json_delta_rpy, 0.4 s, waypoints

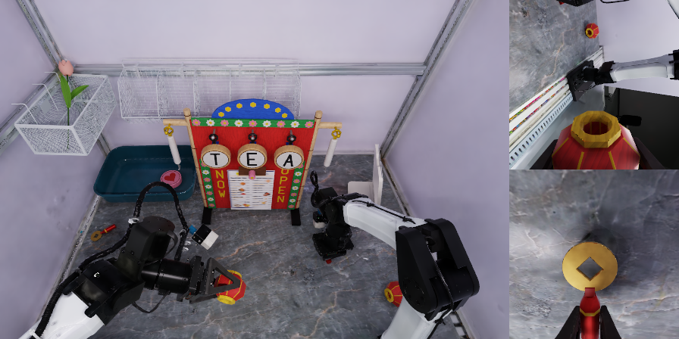R 281 -229 31, -9 0 -100, 17 -98 -2, 15. L 129 57 248, -6 -91 -42, -10 -41 90, 60. Camera -57 18 817, 66 -4 -75, -3 -100 2

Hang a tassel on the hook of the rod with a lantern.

{"right": {"position": {"x": 8.6, "y": 0.9, "z": 18.1}, "rotation": {"roll": 0.0, "pitch": -2.9, "yaw": 0.0}, "grip": 0.00}, "left": {"position": {"x": 0.0, "y": 0.0, "z": 0.2}, "grip": 0.51}}
